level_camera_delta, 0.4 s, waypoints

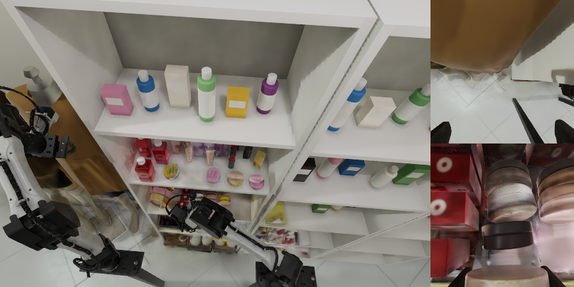R -81 1242 431, 10 77 63, 99 -5 -9, 61. L -493 653 426, 6 88 47, 100 -2 -9, 94. Camera 1315, 2 82 57, 100 -2 0

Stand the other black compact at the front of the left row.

R506516501490499497497 L500500500
